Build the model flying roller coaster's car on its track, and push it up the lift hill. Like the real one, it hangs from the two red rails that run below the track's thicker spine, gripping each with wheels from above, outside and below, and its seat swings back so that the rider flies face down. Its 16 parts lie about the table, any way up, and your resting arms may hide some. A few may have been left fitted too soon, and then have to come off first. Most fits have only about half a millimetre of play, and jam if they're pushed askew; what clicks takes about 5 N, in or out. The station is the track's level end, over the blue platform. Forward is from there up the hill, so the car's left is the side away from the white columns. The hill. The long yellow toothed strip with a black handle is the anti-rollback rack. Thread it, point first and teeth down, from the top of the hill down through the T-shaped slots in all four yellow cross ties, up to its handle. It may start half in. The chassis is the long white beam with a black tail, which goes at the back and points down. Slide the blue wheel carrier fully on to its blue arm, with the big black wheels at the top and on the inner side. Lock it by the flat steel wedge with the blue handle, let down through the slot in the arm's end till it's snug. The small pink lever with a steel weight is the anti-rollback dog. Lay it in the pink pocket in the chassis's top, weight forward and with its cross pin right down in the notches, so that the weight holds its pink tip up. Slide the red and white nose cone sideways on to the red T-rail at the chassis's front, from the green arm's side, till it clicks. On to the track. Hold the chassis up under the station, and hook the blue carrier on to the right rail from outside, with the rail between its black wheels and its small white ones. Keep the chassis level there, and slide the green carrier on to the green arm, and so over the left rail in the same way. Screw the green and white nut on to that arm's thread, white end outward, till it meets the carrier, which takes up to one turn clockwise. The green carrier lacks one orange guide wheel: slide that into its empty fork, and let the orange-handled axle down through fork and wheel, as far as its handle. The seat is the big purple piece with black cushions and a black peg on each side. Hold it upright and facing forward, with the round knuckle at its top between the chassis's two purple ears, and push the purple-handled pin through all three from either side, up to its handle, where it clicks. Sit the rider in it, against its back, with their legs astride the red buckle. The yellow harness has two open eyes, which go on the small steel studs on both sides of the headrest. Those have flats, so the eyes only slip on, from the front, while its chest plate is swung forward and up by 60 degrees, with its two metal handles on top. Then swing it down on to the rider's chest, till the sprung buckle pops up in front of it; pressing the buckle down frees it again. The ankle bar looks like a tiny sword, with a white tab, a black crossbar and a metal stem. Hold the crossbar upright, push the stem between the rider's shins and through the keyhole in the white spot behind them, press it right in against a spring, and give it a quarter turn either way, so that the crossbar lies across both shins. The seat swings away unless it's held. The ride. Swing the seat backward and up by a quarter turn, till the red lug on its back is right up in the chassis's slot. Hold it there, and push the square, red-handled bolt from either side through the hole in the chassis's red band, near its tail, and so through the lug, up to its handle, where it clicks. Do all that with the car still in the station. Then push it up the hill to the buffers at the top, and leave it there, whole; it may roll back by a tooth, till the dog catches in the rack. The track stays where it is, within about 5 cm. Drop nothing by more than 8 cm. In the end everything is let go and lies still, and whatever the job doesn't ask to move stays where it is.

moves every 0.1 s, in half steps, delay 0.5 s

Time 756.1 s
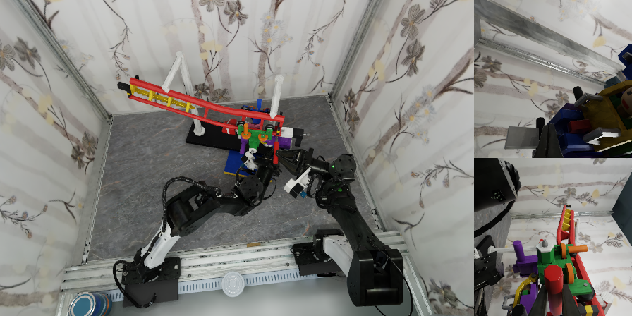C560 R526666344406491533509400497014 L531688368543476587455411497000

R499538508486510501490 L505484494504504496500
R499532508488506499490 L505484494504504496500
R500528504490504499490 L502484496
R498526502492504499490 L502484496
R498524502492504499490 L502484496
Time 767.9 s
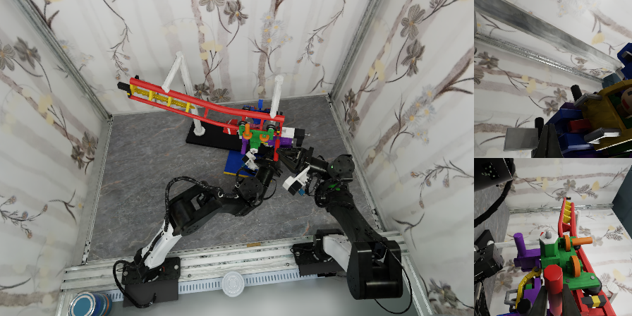C560 R527668348408490539511401499014 L532688368544473585453412496000

R503500512
R503500512500506500490
R505498514
R505498512
R505502514
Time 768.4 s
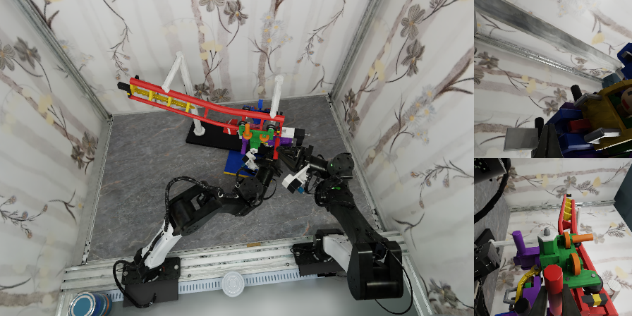C560 R527668349409490540511401500014 L532688368544473585453412496000

R505500514
R505498514
R505498514
R505498514
R507498515
R507498515
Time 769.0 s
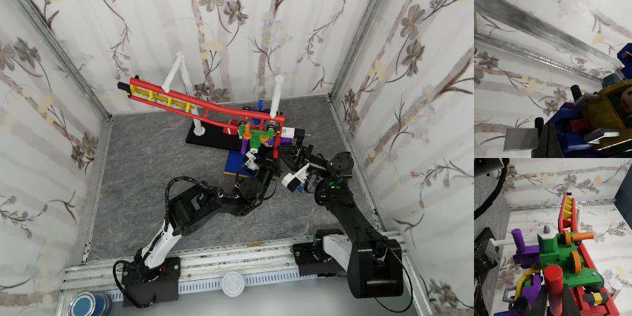C560 R527668350409491540511401501014 L531688368544473586453412496000

R507498515
R507498515
R507498515
R507500515
R509502515
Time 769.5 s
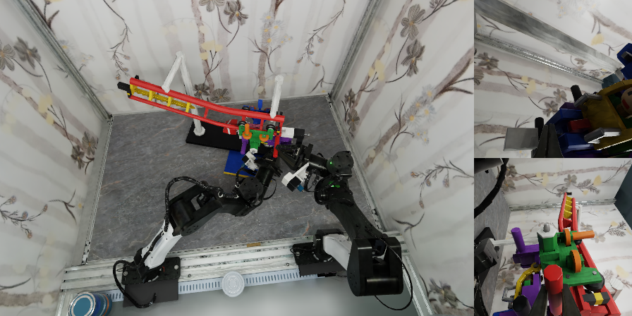C560 R526668351409491540510401501014 L531688368544473586453412496000

R509504515
R507504515
R507504513
R507502513
R507502513
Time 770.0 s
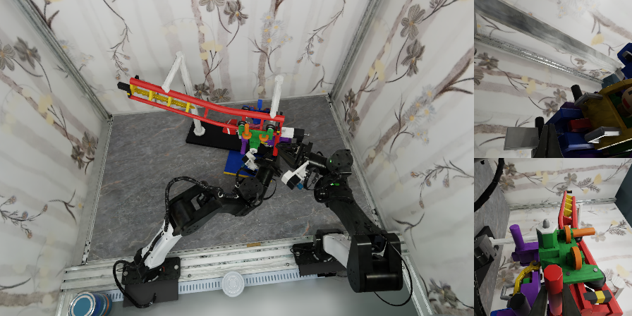C560 R527668352409491540511401501014 L531688368544473586453412496000

R509500513
R507500511
R509498513
R509500513
R509500515
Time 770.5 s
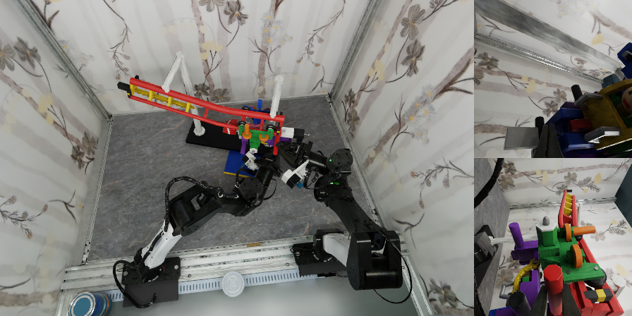C560 R527668353409490540511401500014 L531688368544473586453412496000

R500500500500500500490
hold
hold
R502506504
R502504504
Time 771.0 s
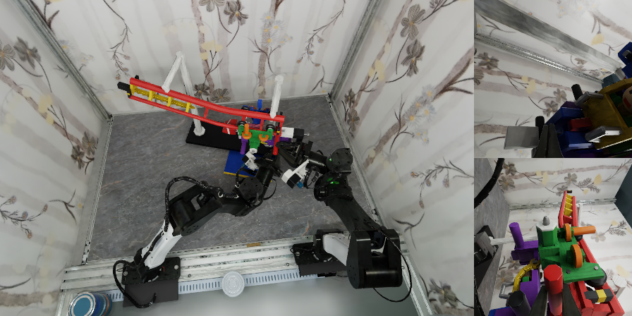C560 R527668353409491540510401500014 L531688368544473586453412496000

R502504504
R502506504
R500504504
R500504504
R502504504
R502504504
R502504504
R500504504
R502504504
R502504504
R502502504
R501502506498502500490
R501500508
R501500510500504500490
R503500510
R503498510500506500490
R503498512500506500490
R503498512502506500490
R503500514500506500490
R505496514502506500490
R505496514502506500490
R505496516502506500490
R505496516502508500490
R505498516502508500490
R507498517502508500490
R506496519502508500490
R506496519502508500490
R506498519500508500490
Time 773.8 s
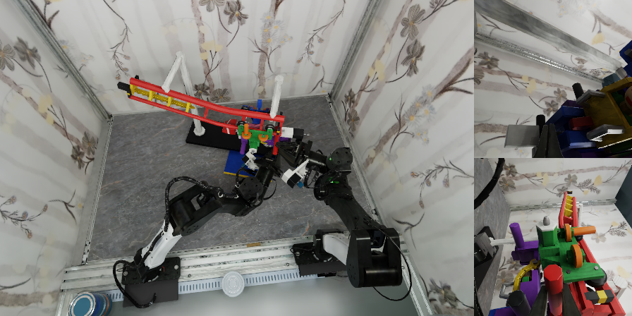C560 R527668353408491539510401501014 L532688368544473585453412496000

R508496519502510500490
R508496519502510500490
R508496519502510500490
R508496519502510500490
R508496519502510500490
R500500500500500500490
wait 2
R500504502
R500504504
R500504504
R500504504
R500504502
R500502502
R500504504
R500504504
R500504504
R500504502
R500502498498498500490
R501500492
R501500486498494500490
R502500482498492500490
R500500482498492500514
R499500484498494500512
R497500484500494500510
R496494482504494498500
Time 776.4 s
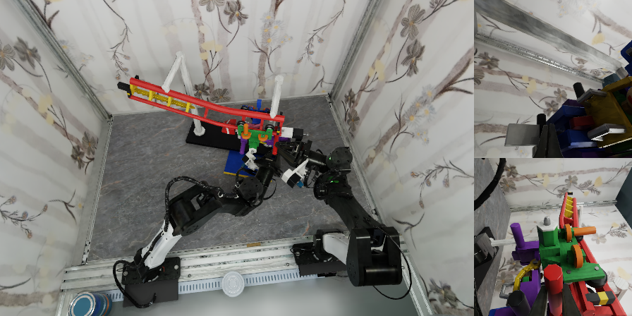C560 R526668354408491538510400501014 L532688368544473586453412496000

R496492482508494499500
R496490480508494499500
R507488470510492499500
R513488461510492499500
R518488453510492499500
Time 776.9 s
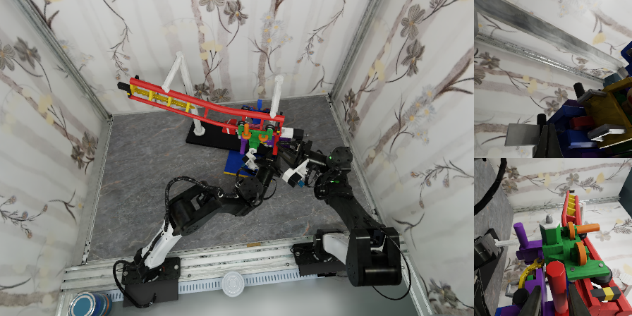C560 R527669354408493539510401506026 L532688368545473585454412497000

R506488452512488497500
R502488454512486497500
R500490456510486497500
R504494456510488497500
R502490454512488497500
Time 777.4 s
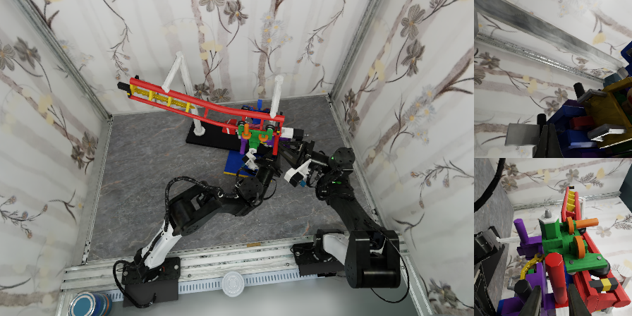C560 R529669354409493541511401507026 L532688368545473585454412497000

R502492456512486497500
R502492456512486495500
R498492460512486495500
R493492463512486495500
R491494467512486495500
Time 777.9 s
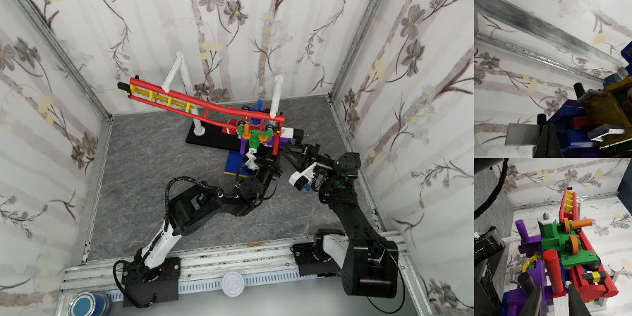C560 R533668350409492542512401507026 L532688368545473585454412497000

R491496469512488495500
R490498471512490495500
R490498473510490495500
R490496473512490495500
R490496473512490495500
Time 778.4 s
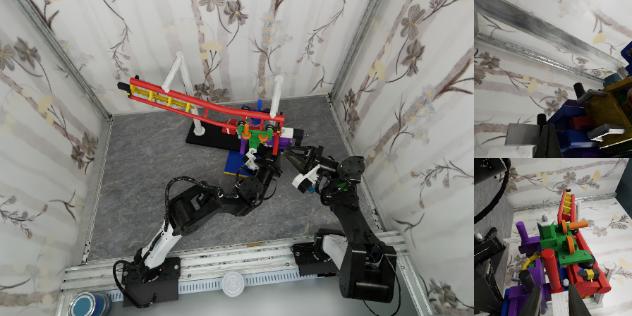C560 R534668348409492541512401507026 L532688368545473585454412497000

R492496473512490495500
R492496473512490495500
R492496473512490495500
R490496473512490495500
R490496473512490495500
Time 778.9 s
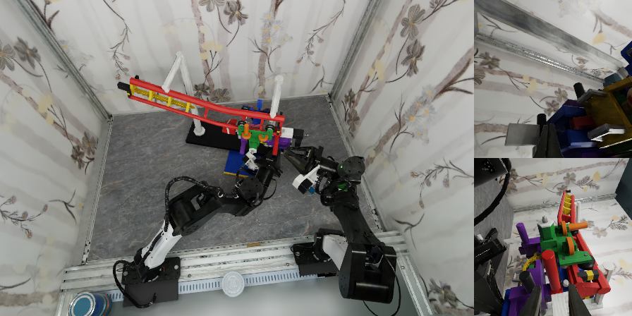C560 R534668348409492540512401507026 L532688368545473585453412497000

R492496477510490495500
R494496479510492497500
R494498481508492497500
R493498483508492497500
R493498483508492497500
R493498483506492497500
R495500486506494497500
R495500486506494497500
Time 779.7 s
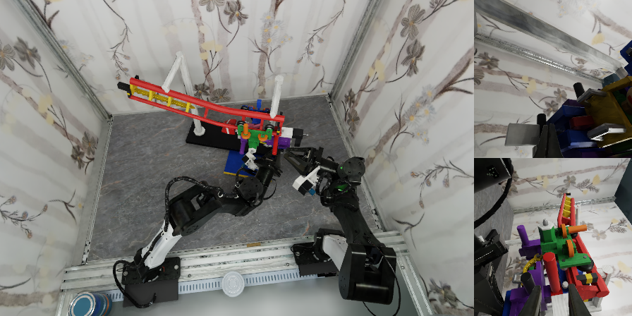C560 R534668347408491539512401505026 L531688368544473586453412496000

R495500486506494497500
R495500486506494497500
R495500486506494497500
R495500486506494497500
R495500488506494497500
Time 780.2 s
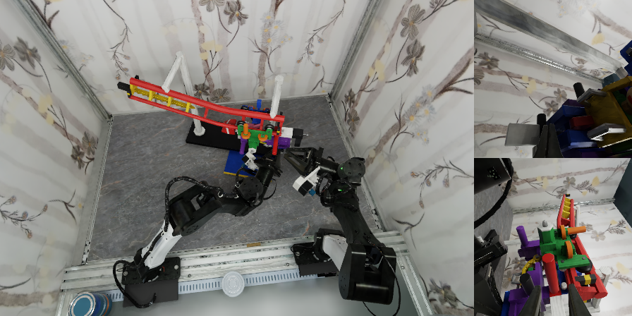C560 R533667346408491539511401505026 L531688368544473586453412496000

R497498490506496499500 L494514495495498508500
R497498494 L487526491489498515500
R498500496 L480534480486496521500
L481536470484496527500
L485536461485496531500
L490538453487496535500
L490538451489496539500
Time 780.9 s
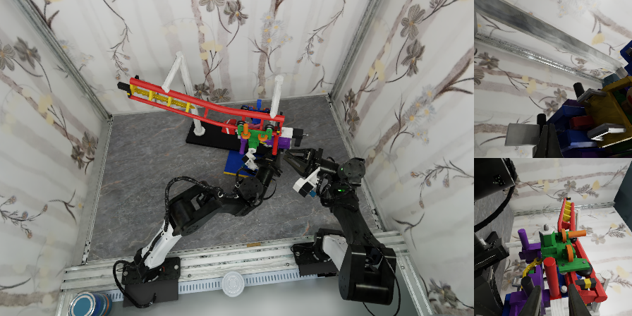C560 R533667345407492536510401503026 L531688368544473586453412497000

L488550455488496545500
L490576475486494545500
L491588483487494551500
L495602484487494557500
L496608480486494563500
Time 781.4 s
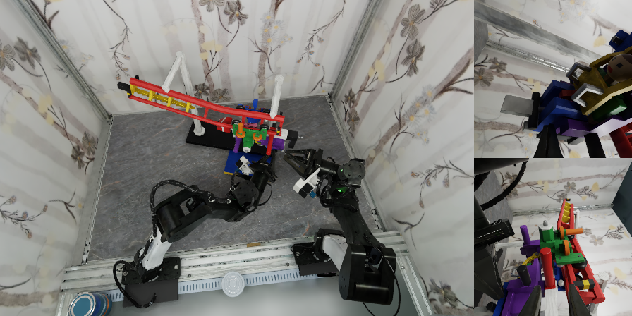C560 R533667345407491536510401502026 L526683360544479587459409499000

L499600484487496555500
L499596488487496553500
L499600490487496553500
L499602488487496555500
L499600486487496555500
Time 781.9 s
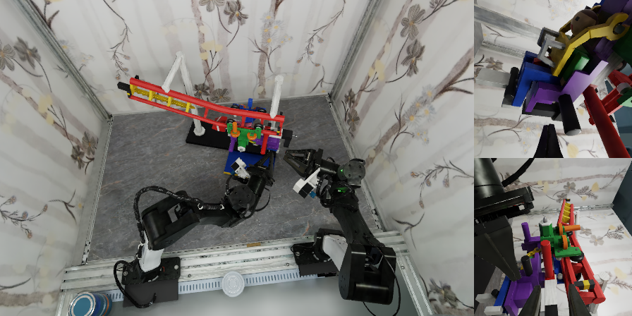C560 R533667345407491536510401502026 L523680354544480588466406496000

L499598484487496553500
L499598488487496551500
L503602494486496547500
L504604500486498545500
L506604501484498543500
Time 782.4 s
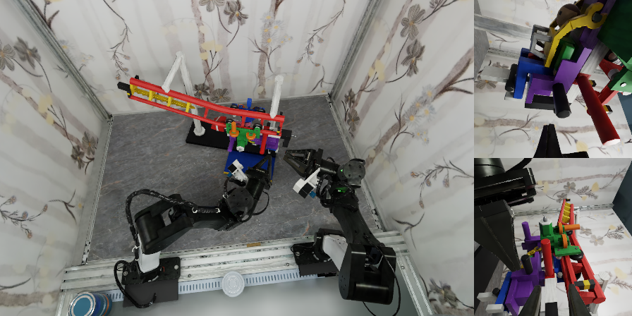C560 R533667345407491536510401502026 L521678351544482588474404494000

L506604501484498543500
L506602501484498541500
L506600501484498541500
L506600501487498539500
L506598501487498539500
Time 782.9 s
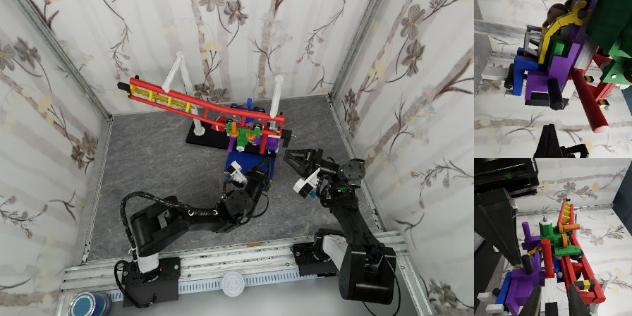C560 R533667345407491536510401502026 L520678350544483588478403493000

L506598501487498539500
L506598501485498539500
L506598501485500539500
L506598501485500537500
L506598499485500537500
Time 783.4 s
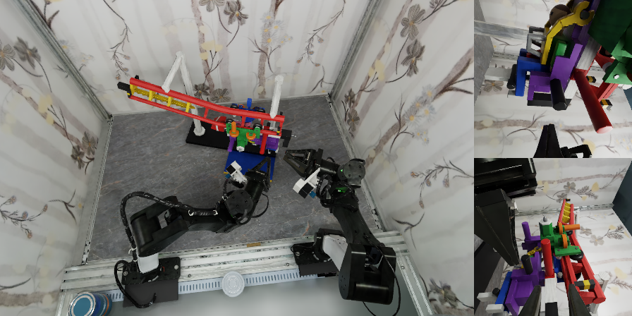C560 R533667345407491536510401502026 L520679350544484589479402493000

L506596499485500537500
L506596499485500537500
L506596499485500537500
L506598499485500537500
L506598501485500537500
L506592501487500535500
L508584501487500533500
L508584501487500533500
L508582501487500533500
L508582501487500531500
L508582501489500531500
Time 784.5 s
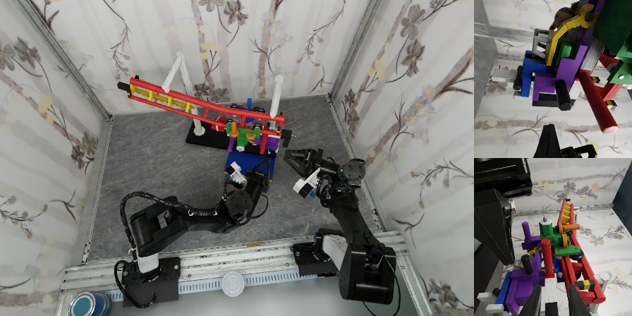C560 R533667345407491536510401502026 L520680350544486589482402494000

L508580501489500531500
L508580501489500531500
L508570483492500545514
L509560467497502562509
L506548454501502574511
L500540456505500579500
L493546465505496585511
L490562473504494589508
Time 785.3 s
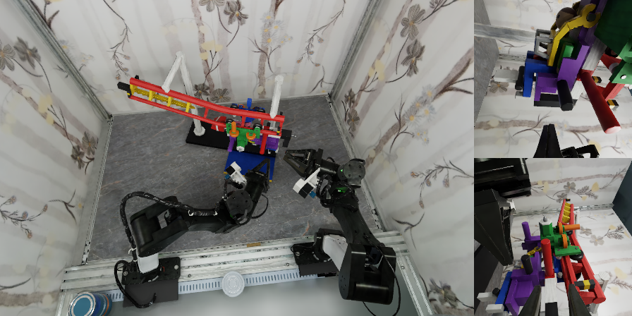C560 R533667345407491536510401502026 L520681350544487589484402494002

L488568479504492593511
L486564481506492593507
L481560484506490593511
L479550488508490591507
L479544492508490589511
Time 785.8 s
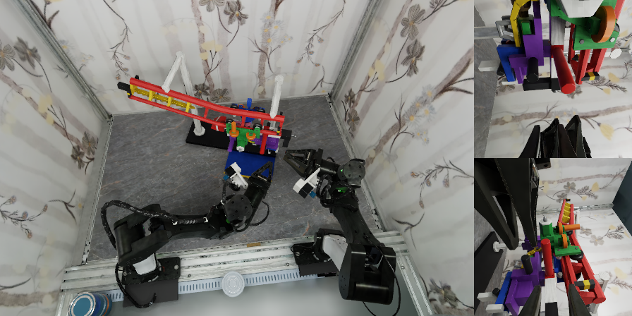C560 R533667345407491536510401502026 L521673340548491587508401486020

L476540496508490587507
L474538498508488587511
L470538499508488589507
L468538503506488589508
L465538507506488589505
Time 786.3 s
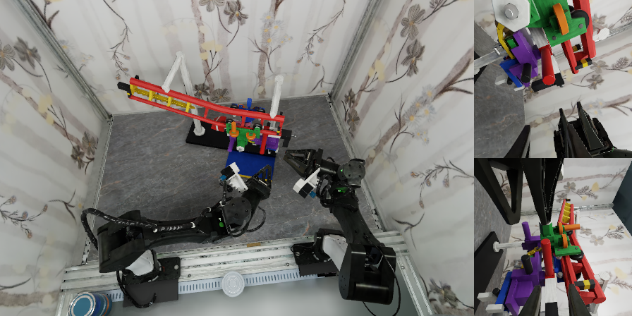C560 R533667345407491536510401502026 L517671336546501589542412479037

L463536511504488589500
L459538514504488589500
L454538520504488591500
L452536522504488591500
L449536530502488589500
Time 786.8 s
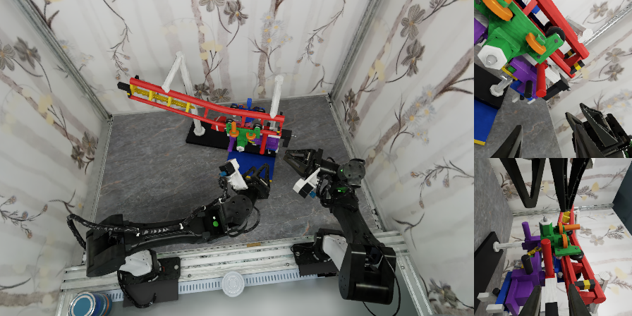C560 R533667345407491536510401502026 L512666336540507592569432475051

L449536532501488582500
L455540528498490572500
L462542525496492564500
L468542521495494558500
L470540521493494552500
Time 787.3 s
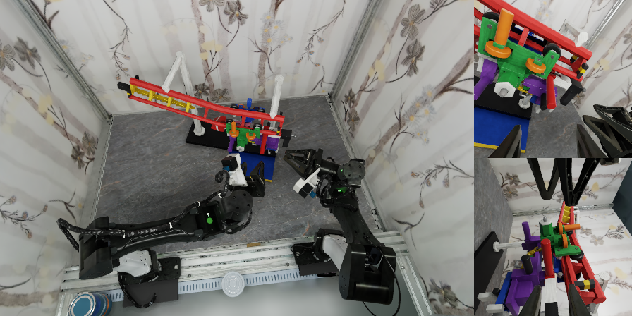C560 R533667345407491536510401502026 L506662338533513594588461475052

L474538520494496548500
L476536520492496545500
L478536518492498545500
L480536516492498541500
L485540511491498537500
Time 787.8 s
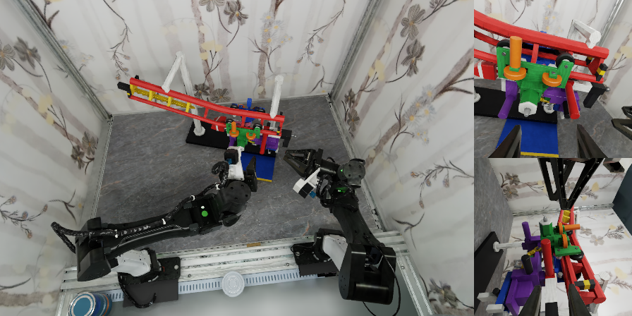C560 R533667345407491536510401502026 L501662342526517595596482477052

L489544507491498533500
L492542505491498529500
L493542505492498527500
L493542505490498525500
L493542505490498525500
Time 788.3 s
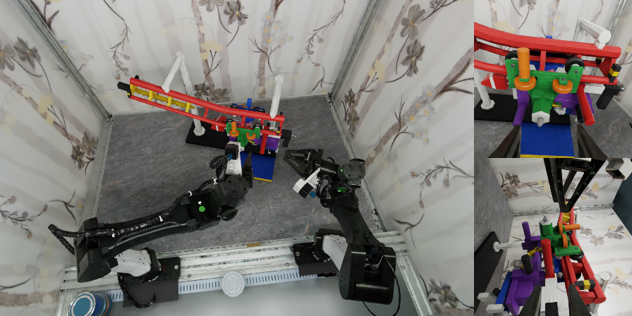C560 R533667345407491536510401502026 L498661344523518596597493478052

L493542505490498525500
L493542505490498525500
L493540505490498523500
L493540505492498523500
L493540505492498523500
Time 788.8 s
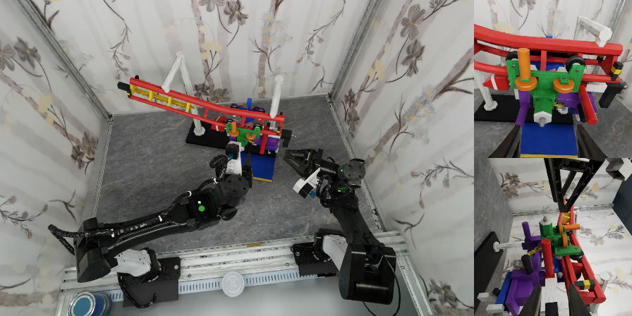C560 R533667345407491536510401502026 L498661344523518596597494478052

L493540505492498523500
L493540505492498523500
L493540505490498523500
L493540505490498523500
L495536506492498519500
L498532504492500517500
L500532504493500515500
L500532504493500515500
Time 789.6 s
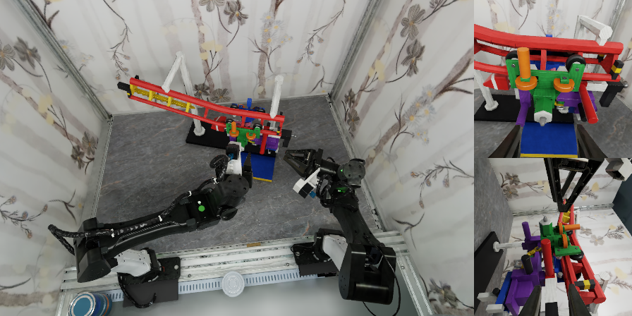C560 R533667345407491536510401502026 L498662344522519596597496478052

L500530502493498515500
L498530504495498516500
L498530504495498516500
L500530504495498516500
L500530504495498516500
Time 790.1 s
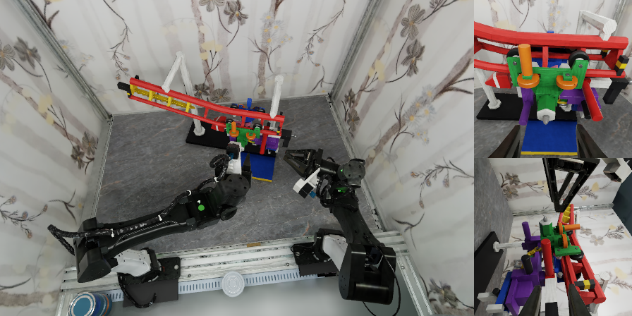C560 R533667345407491536510401502026 L497662345522521595598498478052

L500530504495498514500
L501532516493498513500
L502536528493500513500
L505538539493500515495
L510540541495502514495
L515536537495504512495
L515532533495504510500
L513530529495504510500
L514528521495502510500
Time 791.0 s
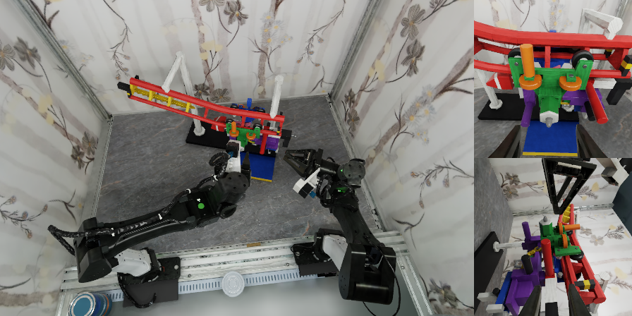C560 R533667345407491536510401502026 L496663348521522595598499479050

L512526519495502510500
L512526519495502510500
L510528523495502510500
L510530525495502510500
L510530519493502509500
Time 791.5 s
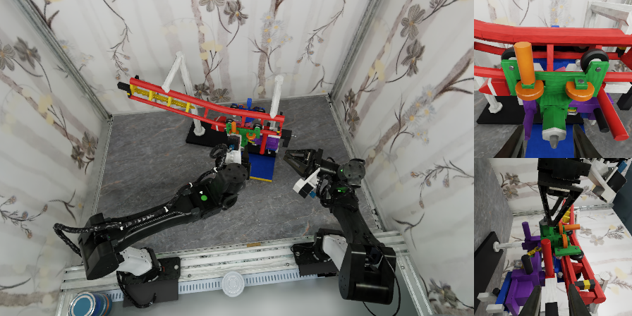C560 R533667345407491536510401502026 L497666353521522595598501478046

L511526513493502507500
L509524509495500508500
L507526507495500508500
L505528507495500510500
L505530507493500509500
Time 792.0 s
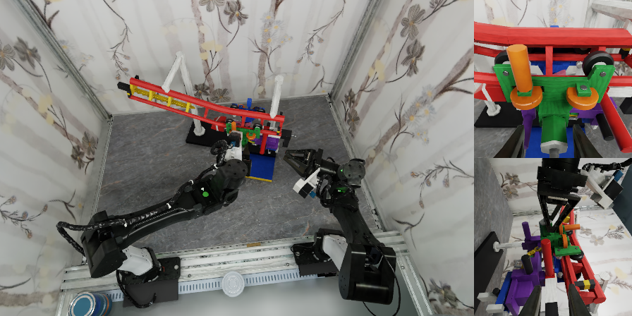C560 R533667345407491536510401502026 L497666356522523595597501478046

L505530507493500509500
L505530507493500509500
L505530507493500509500
L505530507493498509500
L503530506493498509500
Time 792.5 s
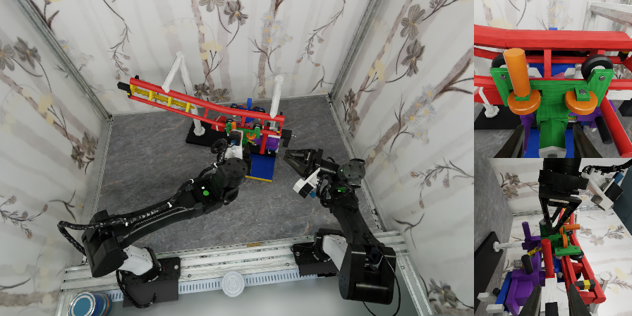C560 R533667345407491536510401502026 L498666357523522595597500477046

L503530506493498509500
L503530506493498509500
L503530506493498509500
L503530506493498509500
L501528506493498509500
L498522504495498508500
L496512502
L498506500
L498506500
L496506500
L496506500
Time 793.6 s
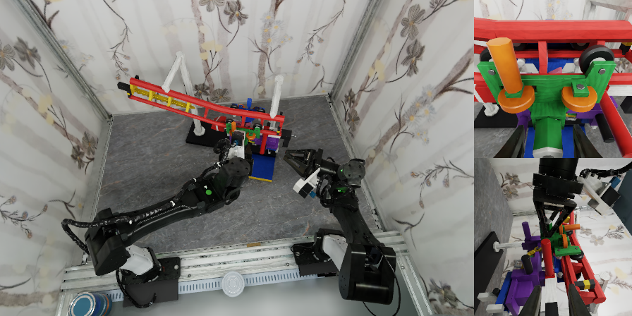C560 R533667345407491536510401502026 L499669357522525594597503477046

L498506500
L496506500
L498506500
L496506500
L492504501
L486504503
L482504504498498500500
L480504504
L478504500
L478504496
L474504496500502502500
L472504496
L474504496500502504500
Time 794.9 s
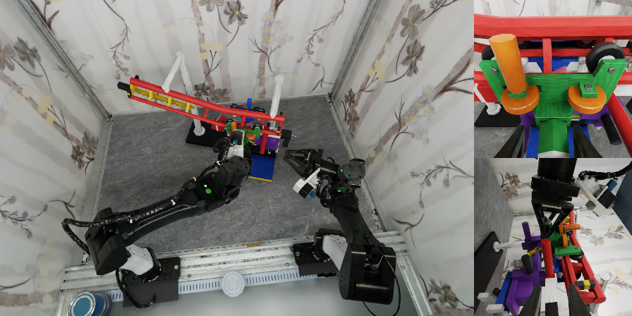C560 R533667345407491536510401502026 L498669358521525595597503478046

L474502496
L474502496499502506500
L474504496
L474504496501500506500
L472506496499500506500
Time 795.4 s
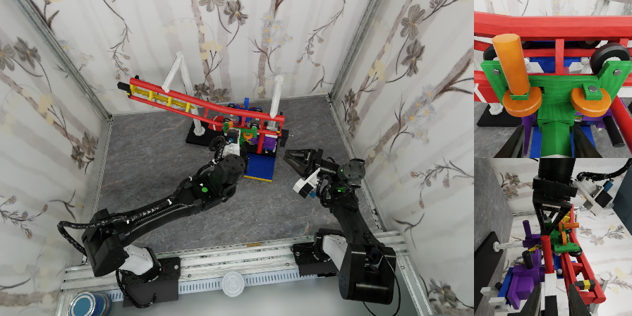C560 R533667345407491536510401502026 L494669360520525595598503478046

L474506496499500506500
L472504498499502506500
L470504497501502506500
L472506496499502506500
L472506496501500506500
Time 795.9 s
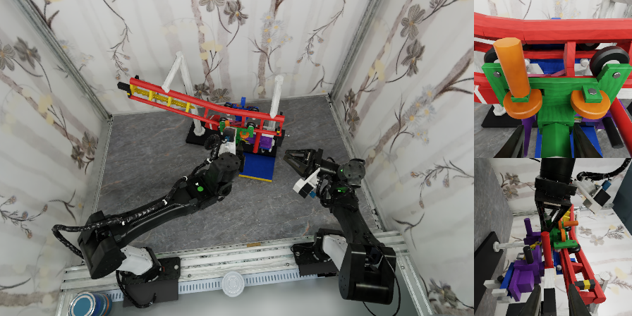C560 R533667345407491536510401502026 L492668360520525595597504478046

L476504496501502508500
L476506496501502508500
L474504496501502508500
L474504496501502508500
L474504496501502508500
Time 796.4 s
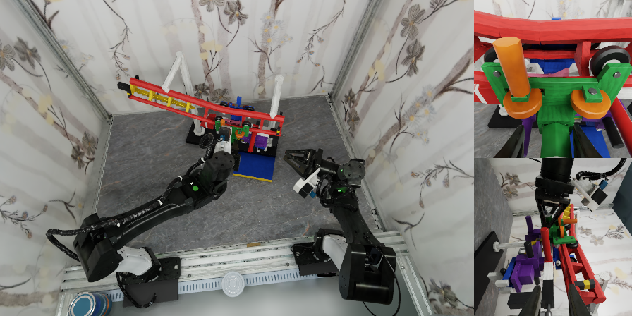C560 R533667345407491536510401502026 L488668361519525595597506478046

L474502496501500508500
L472502496501500508500
L474504496501500506500
L470504497501500508500
L470504497501500508500
